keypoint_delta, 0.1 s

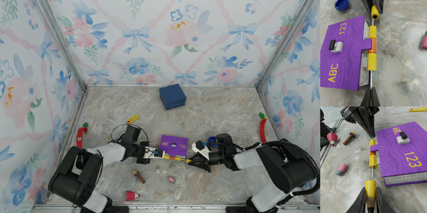R 141 846 338, -91 41 3, 15 27 95, 15. L -18 843 366, 73 67 11, -14 31 -94, 3. Camera 881, 0 78 62, 100 0 0

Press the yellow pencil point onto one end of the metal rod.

R498499501500500506498496495 L500500500501499504499501496
